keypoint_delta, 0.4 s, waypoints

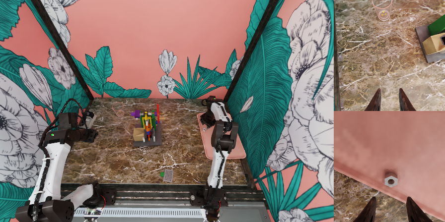R 291 850 554, 0 100 0, 58 0 -81, 43. L -382 688 394, 10 82 56, 98 1 -18, 28. Camera 910, 1 78 63, 100 -2 0

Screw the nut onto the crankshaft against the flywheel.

R502536501503499495497499502 L500500500496500501504500499
